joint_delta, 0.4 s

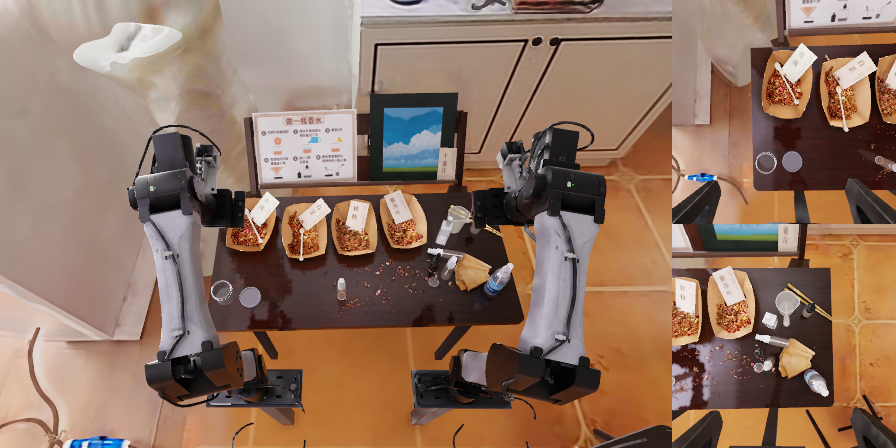R joints -12 76 100 -85 -5 -13, 271 -271 306, 47 0 -88, 2 -100 2, 92. L joints 13 76 98 -83 6 12, 276 281 297, 47 2 -88, 1 -100 -2, 92. Camera -154 30 940, 53 2 -85, 1 -100 -2

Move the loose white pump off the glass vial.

R537379323646444495495
